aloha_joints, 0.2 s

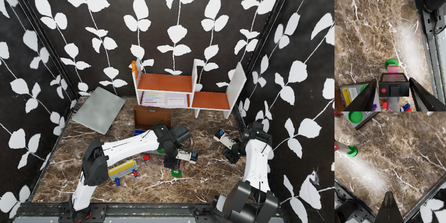R joints -27 72 62 -72 -24 -71, 228 -343 153, 29 30 -91, 71 -70 0, 0. L joints -61 121 109 -63 13 42, 194 -125 117, -9 -33 -94, -97 26 0, 68. Camera -131 -64 882, 65 -1 -76, 0 -100 2
[-1.072, 2.120, 1.903, -1.105, 0.220, 0.739, 0.70, -0.472, 1.262, 1.074, -1.252, -0.411, -1.237, 0.00]

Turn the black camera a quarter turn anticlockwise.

[-1.073, 2.139, 1.900, -1.100, 0.227, 0.738, 0.71, -0.472, 1.262, 1.074, -1.252, -0.411, -1.237, 0.00]
